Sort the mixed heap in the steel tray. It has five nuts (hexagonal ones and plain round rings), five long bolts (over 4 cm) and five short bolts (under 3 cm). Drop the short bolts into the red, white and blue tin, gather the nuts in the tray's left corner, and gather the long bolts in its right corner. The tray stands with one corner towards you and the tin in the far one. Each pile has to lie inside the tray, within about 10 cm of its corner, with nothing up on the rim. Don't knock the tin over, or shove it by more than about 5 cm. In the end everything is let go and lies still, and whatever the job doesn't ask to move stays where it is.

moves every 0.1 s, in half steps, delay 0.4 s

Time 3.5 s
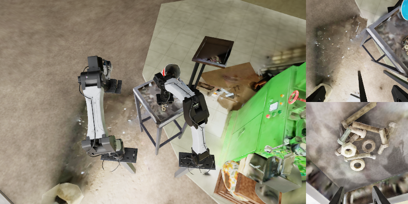C559 R518736382502600496599499512040 L445676373504588546600499493095

R502514498
R502512496
R503512494
R505512492
R505512492496500494500
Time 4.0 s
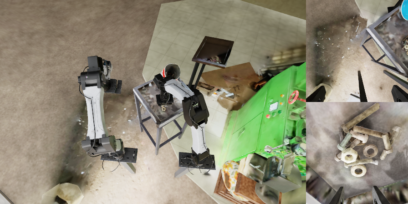C559 R518738382501600497599499512040 L445676373504588546600499493095

R505512492496500494500
R505512492496500494500
R505512492496500494500
R505512492496500494500
R505512492
R503508494
R503504494
R502502496
R502502496
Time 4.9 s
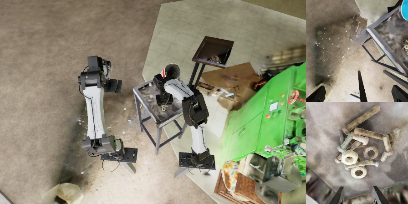C559 R518739382502600497599498512040 L445676373504588546600499493095

R502502496
R502502496
R502502496
R502502496
R502502498
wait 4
R502514502502500502500
R502528506504500504500
R503538508506500503500
R497536514510500505500
R494526519511500507500
R494518519510500505500
